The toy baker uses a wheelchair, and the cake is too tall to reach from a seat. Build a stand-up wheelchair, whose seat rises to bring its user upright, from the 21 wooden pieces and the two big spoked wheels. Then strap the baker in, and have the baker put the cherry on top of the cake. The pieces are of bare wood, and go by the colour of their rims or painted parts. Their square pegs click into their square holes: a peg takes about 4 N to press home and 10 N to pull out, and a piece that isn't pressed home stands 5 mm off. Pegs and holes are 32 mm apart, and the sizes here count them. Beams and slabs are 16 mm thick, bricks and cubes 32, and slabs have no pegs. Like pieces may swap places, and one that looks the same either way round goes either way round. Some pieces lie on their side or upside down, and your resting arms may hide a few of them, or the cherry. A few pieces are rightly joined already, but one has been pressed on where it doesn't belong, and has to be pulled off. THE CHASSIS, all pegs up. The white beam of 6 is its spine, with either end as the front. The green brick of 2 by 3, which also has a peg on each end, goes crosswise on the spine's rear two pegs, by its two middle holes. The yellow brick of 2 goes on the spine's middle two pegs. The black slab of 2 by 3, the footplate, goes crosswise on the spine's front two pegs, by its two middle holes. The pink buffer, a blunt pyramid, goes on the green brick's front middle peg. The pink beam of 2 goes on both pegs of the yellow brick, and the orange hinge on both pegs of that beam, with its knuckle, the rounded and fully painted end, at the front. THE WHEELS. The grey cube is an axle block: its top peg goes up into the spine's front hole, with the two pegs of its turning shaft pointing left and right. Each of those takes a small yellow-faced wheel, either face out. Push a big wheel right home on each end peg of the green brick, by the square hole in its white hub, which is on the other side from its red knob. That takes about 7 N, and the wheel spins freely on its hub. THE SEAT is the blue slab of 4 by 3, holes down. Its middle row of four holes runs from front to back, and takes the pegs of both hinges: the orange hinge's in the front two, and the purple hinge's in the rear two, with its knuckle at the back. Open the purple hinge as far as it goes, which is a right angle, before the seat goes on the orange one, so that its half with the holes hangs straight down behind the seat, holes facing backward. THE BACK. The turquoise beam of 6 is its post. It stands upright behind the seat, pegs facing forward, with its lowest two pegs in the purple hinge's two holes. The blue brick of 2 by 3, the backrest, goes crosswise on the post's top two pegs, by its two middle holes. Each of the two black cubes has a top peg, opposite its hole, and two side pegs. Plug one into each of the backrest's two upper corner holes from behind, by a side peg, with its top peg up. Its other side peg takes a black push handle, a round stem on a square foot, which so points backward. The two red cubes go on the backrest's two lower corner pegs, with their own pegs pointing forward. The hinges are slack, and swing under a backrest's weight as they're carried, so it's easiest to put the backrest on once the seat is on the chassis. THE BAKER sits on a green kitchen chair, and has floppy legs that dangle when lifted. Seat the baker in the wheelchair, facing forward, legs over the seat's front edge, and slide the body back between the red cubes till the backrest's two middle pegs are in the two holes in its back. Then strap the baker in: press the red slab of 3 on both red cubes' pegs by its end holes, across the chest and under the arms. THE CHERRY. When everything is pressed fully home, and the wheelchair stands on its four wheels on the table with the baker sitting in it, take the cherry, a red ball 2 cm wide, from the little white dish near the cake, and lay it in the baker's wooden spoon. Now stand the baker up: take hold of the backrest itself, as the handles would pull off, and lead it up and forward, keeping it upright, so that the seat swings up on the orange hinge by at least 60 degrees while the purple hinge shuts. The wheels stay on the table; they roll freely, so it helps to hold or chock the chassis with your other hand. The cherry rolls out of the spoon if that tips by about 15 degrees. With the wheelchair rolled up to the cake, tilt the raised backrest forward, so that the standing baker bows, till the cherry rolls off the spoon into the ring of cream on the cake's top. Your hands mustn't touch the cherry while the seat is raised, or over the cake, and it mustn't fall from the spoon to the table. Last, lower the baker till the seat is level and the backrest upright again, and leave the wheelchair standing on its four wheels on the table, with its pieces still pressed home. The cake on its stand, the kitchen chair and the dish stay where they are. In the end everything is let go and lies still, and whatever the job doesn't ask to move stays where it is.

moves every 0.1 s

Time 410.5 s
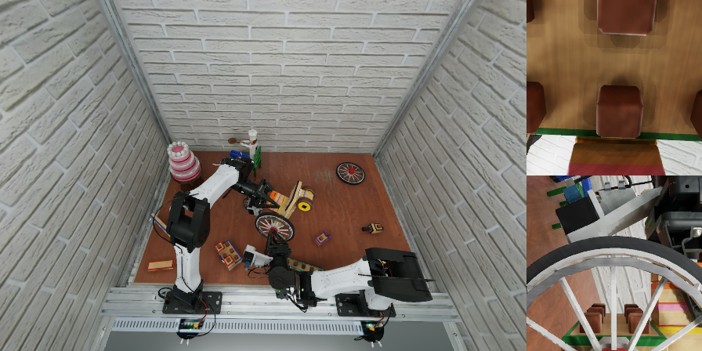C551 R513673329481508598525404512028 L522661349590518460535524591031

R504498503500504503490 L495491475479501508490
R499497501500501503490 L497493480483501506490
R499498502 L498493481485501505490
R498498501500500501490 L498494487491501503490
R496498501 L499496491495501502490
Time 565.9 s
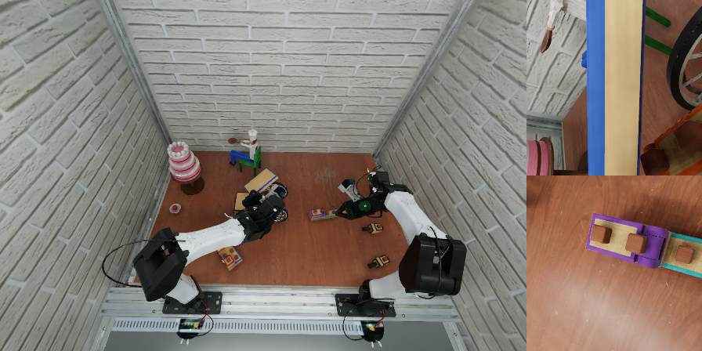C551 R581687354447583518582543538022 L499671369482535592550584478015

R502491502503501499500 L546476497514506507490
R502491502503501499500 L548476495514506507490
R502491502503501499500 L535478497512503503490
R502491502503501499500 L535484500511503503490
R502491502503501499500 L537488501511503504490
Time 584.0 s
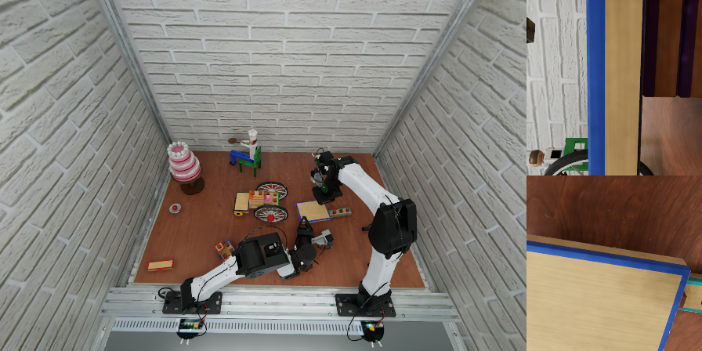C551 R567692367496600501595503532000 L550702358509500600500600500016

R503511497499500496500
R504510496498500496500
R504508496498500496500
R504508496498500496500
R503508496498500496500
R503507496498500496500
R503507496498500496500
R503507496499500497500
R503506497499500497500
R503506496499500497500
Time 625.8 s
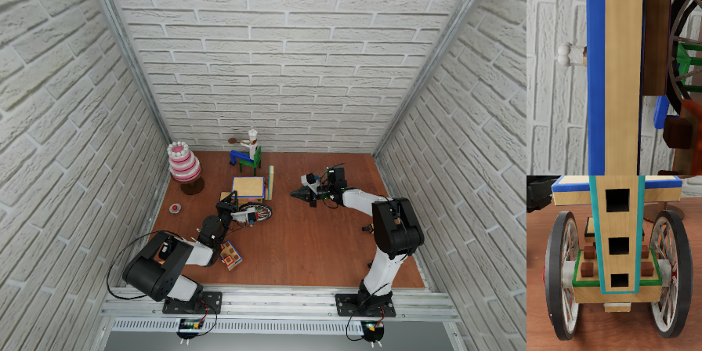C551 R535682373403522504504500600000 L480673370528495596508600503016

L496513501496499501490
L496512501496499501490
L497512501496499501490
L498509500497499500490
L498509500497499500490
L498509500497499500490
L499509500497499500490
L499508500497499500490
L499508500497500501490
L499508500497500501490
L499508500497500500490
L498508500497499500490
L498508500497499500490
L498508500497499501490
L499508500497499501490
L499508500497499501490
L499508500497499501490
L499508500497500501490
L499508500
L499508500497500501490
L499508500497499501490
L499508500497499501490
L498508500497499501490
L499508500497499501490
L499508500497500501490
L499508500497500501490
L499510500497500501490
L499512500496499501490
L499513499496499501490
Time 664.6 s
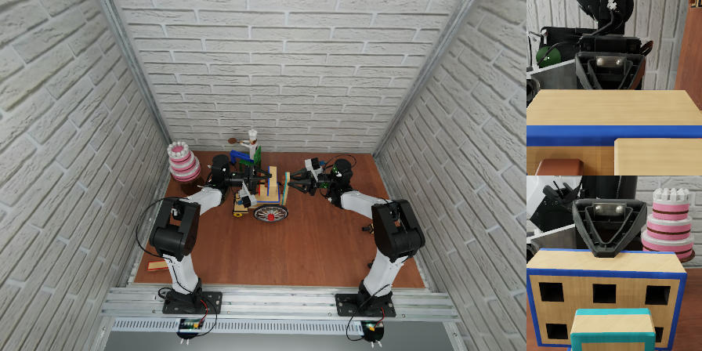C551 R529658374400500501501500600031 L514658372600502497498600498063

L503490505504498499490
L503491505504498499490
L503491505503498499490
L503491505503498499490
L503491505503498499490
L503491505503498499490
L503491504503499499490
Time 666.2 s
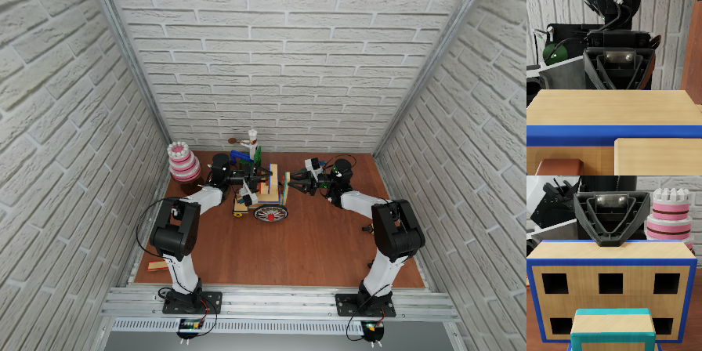C551 R529658374400500501501500600031 L515656373600501498499600501063

L500498501
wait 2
L502501500
L504504500
L505505499
L506507499499500499490
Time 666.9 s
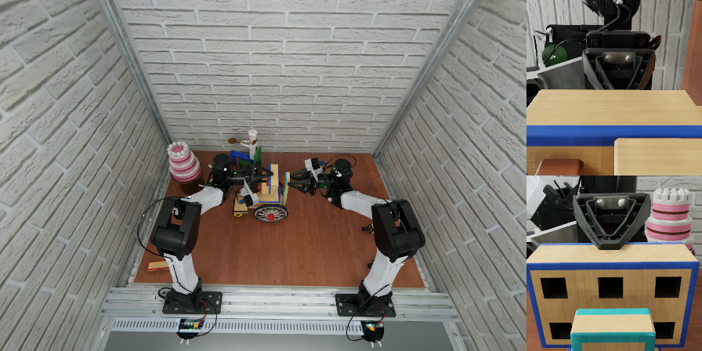C551 R529658374400500501501500600031 L516657373600500498500600502063

L506508498
L505508498
L503507497
L500507497
L500507497
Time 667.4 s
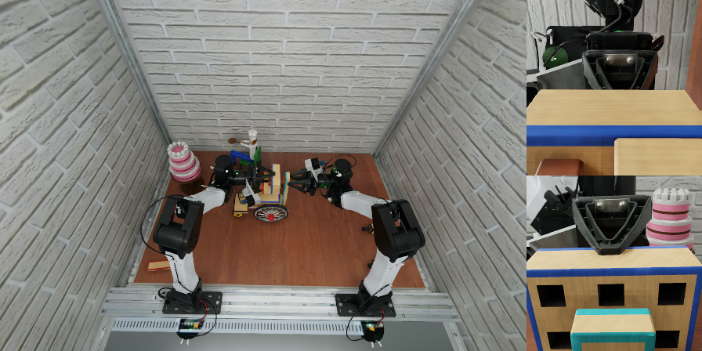C551 R529658374400500501501500600031 L517657373600499498501600503063

L499508497
L499508497
L499509497
L499509497
L499509497
L499509497
L499509498
L500507498
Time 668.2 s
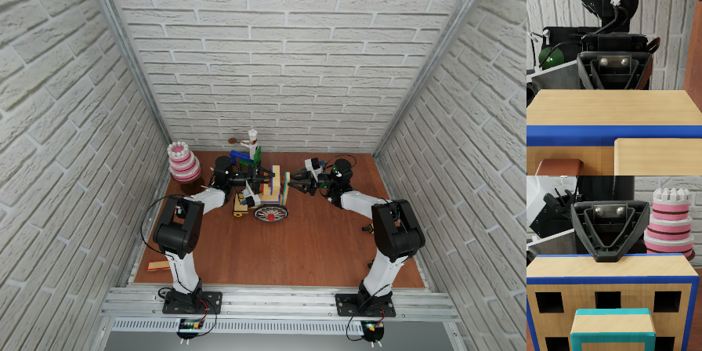C551 R529658374400500501501500600031 L517658373600499498501600502063

L500503499
L500502499
L500502499
L500502499
L500502499
L500502499
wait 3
L502501500
L504502501
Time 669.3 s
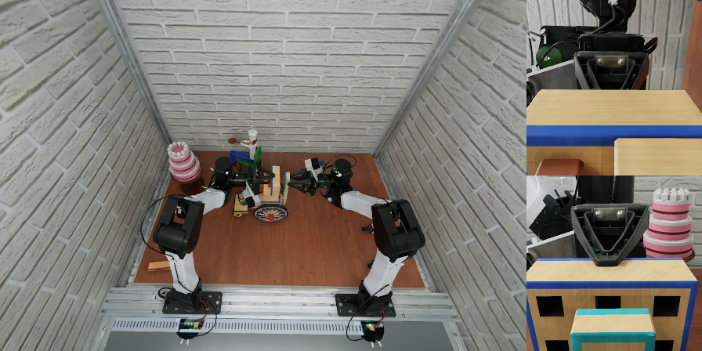C551 R529658374400500501501500600031 L517659373600500498500600501063

L503502501
L502502502
L501500502
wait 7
L500498501
L500498501
L500498501
L500498501
L500498501
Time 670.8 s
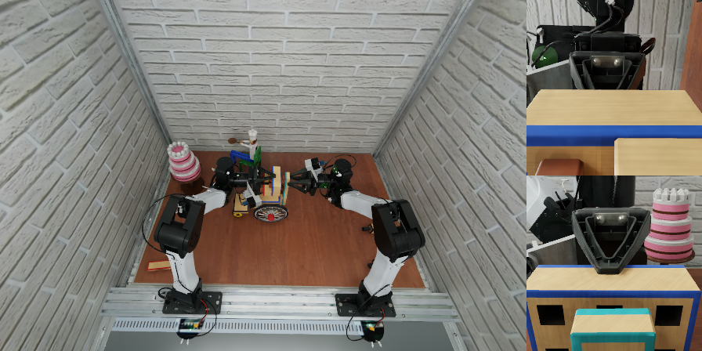C551 R529658374400500501501500600031 L518660373600500498500600500063

hold
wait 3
L501500500
L502499501500500499490
L502499501
hold
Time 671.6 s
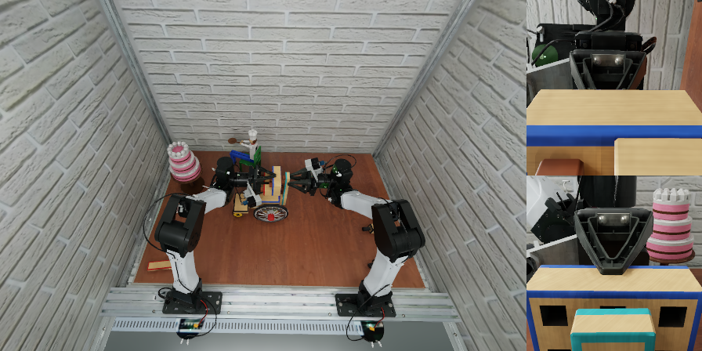C551 R529658374400500501501500600031 L518660373600500498500600499063

L501498500
L501497500
L501498500
hold
hold
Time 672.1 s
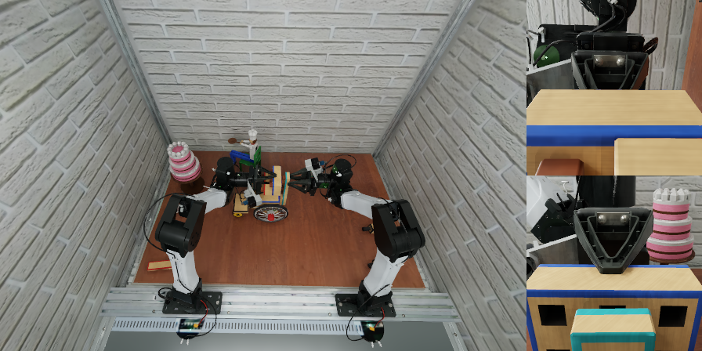C551 R529658374400500501501500600031 L519659373600499498501600500063

hold
L501499500
L502499500
L502499499
L503499499
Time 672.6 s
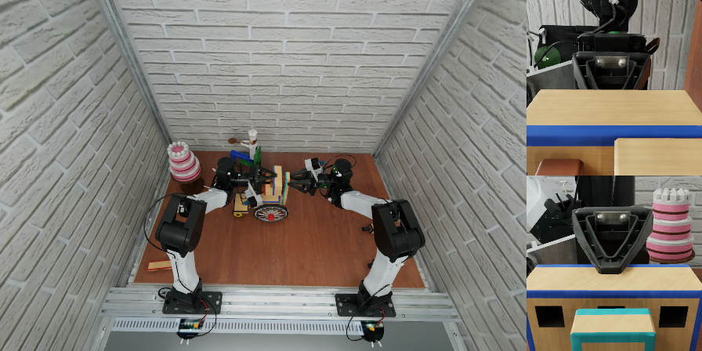C551 R529658374400500501501500600031 L519659373600499498501600501063

L503500499
L504500498
L505500497
L508500496
L507500495
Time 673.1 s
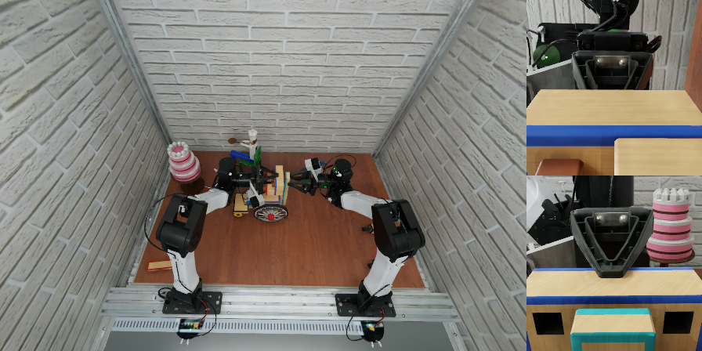C551 R529658374400500501501500600031 L521659373600499500501600501063

L504500496
L502501496
L502501496
L502500496
L502501496
L502501496
L502500496
L502500496
L502501496
L502501496
L502500496
L502501496
L502501496
L502501496
L502501496
L502501496
L502501496
L502501496
L501500496
L501501496
L501500496
L501501496
L501500496
L501501496
R498500500 L504500496
R497500499 L507499496
R494500497499499499490 L509500494500503500490
R492500495500498499490 L511500492500504500490
R488500493500497500490 L514499489500505500490
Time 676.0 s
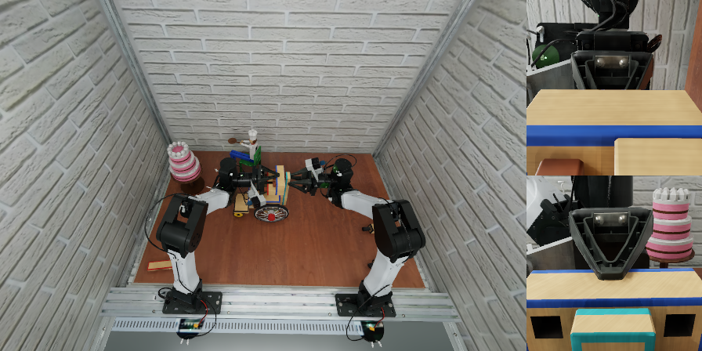C551 R530658374400500501501500600031 L522659373600499500501600501063

R485501491499496500490 L517500487500506500490
R485501491499496500490 L517500487500506500490
R483501489500495500490 L518500485500507500490
R481501487500495500490 L519500483500507500490
R479501486500494500490 L520500482500508500490
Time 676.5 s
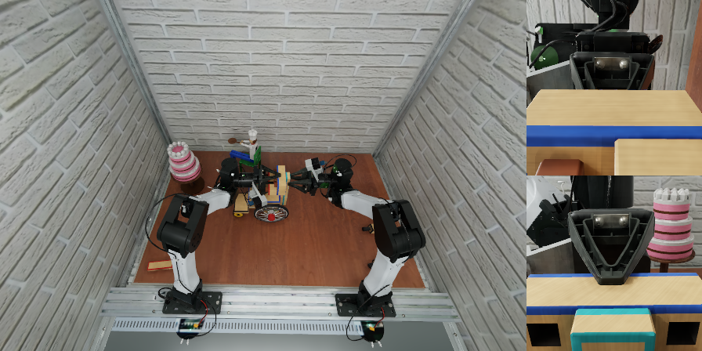C551 R530658374400500501501500600031 L523659373600498501502600501063

R478501485499493500490 L521500480500509500490
R475501483499493500490 L523500478500509500490
R475501483499493500490 L523500478500510500490
R475501483499493500490 L523500478500509500490
R475501483499493500490 L523500478500509500490
R475501483499493500490 L523500478500509500490
R475501483499493500490 L523500478500509500490
R475501483499493500490 L523500478500509500490
R475501483499493500490 L523500478500509500490
R475501483499493500490 L523500478500509500490
R475501483499493500490 L523500478500509500490
R475501483499493500490 L523500478500509500490
R475501483499493500490 L523500478500509500490
R475501483499493500490 L523500478500509500490
R475501483499493500490 L523500478500509500490
R480501487499494500490 L518500483500508500490
R486501491499496500490 L512501488500506501490
R490501494499497500490 L508500491500504501490
R494501497499499500490 L504500494500503500490
R496501499 L501500496
R499501501499500500490 L499500498500502500490
R499501501499500500523 L499500497
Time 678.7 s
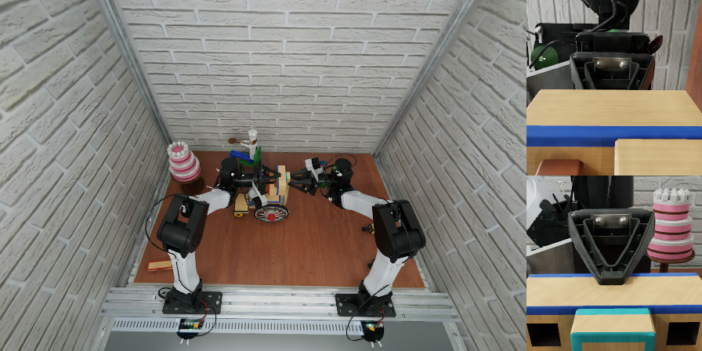C551 R530658374400500501501500600032 L523658373600498500502600501063

R498501500499500500523 L500500497
R498501500499500500521 L500500497
R499505499 L500500497
R499507499496500499500 L499500497
R499508499495500499500 L499500498
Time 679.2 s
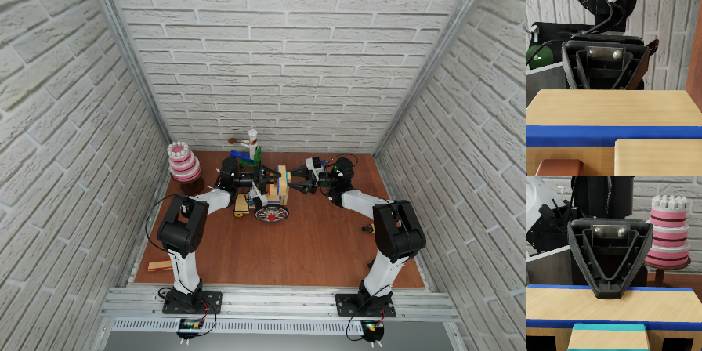C551 R530656374400499501502496600053 L523658373600498500502600501063

R498508499495500499500 L499500498
R511509499495500499500 L499500498
R523510499495499498500 L499500498
R533509499492503498500 L499500498
R539511499488507498500 L499500498
R527515497483511498500 L499500498
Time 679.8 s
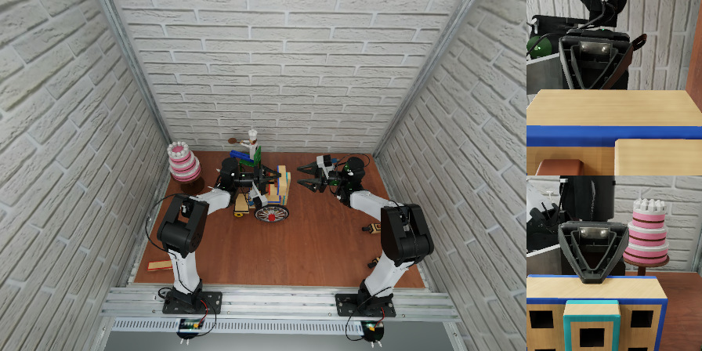C551 R540653376400499509509494599053 L523658373600498500502600501063

R513518498478514499500 L499500498
R506522501476517499500 L499500498
R504526505474520498500
R505530505474522498500
R507534505473523497500
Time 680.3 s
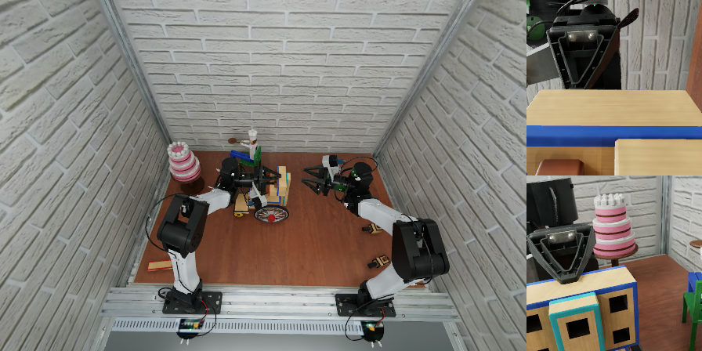C551 R543652375405502531531509595053 L523658372600499498501600501063

R511539504473524497500
R514542503474524496500
R517546501474524495500
R519548499474524495500
R521550496475524494500
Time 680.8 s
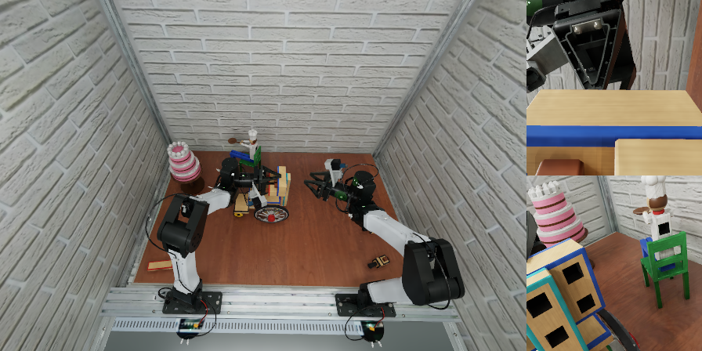C551 R549657375418512556557524578053 L523658372600499498501600501063

R523553493475524494500
R526556490476524493500
R528558488476524492500
R528558488476523492500
R527557488476523493500
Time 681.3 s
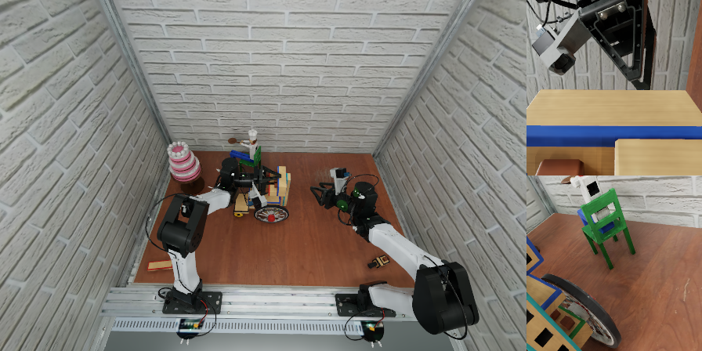C551 R558666373439528574579531554053 L523658372600499498502600501063

R524554490475523494500
R522552490474523495500
R521548490475523496500
R522544490475524496500
R524539488477525496500
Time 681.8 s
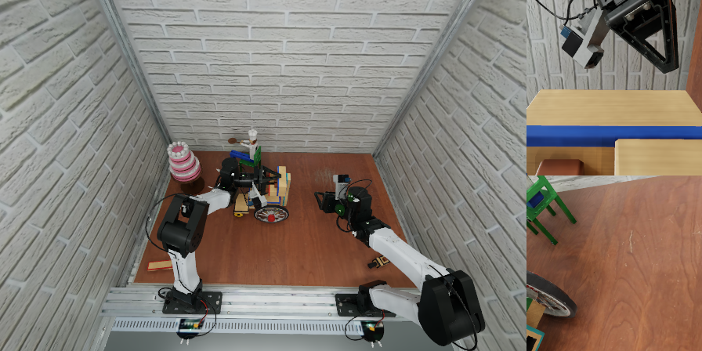C551 R565676371461546580591536523053 L523658372600498498502600501063

R525534487479525495500
R527529485481526494500
R529527483482526493500
R534530481482526493500
R540534479481526493500
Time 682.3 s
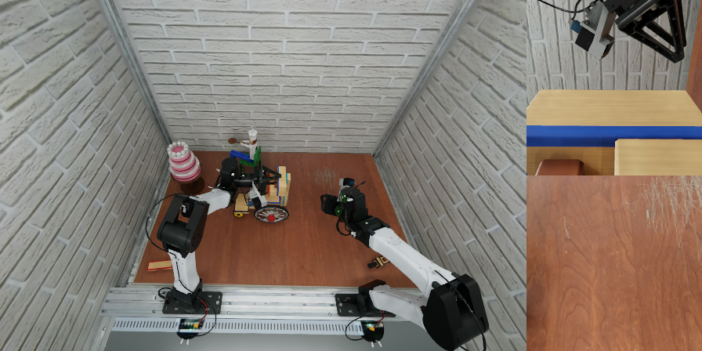C551 R573681367487560579594532490053 L523658372600498498502600501063

R544538476480526494500
R545540474480526495500
R534532479484519496500
R536531477484519496500
R538532474484520496500
